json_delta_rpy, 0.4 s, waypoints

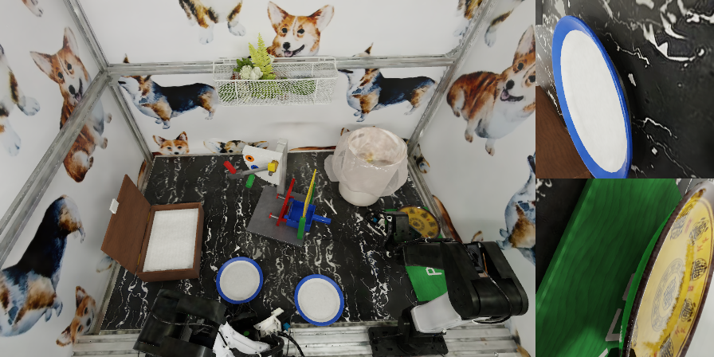R 303 -407 42, 51 -61 -61, 40 -45 79, 4. L 84 141 43, 80 15 -58, -57 -12 -81, 27. Camera -128 69 894, 63 -1 -77, -3 -100 -1

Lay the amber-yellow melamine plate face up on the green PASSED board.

{"right": {"position": {"x": 3.9, "y": 0.6, "z": -11.2}, "rotation": {"roll": -0.1, "pitch": -1.7, "yaw": 0.0}, "grip": 0.00}, "left": {"position": {"x": 14.2, "y": 2.4, "z": -9.4}, "rotation": {"roll": 0.1, "pitch": -1.1, "yaw": -1.0}}}
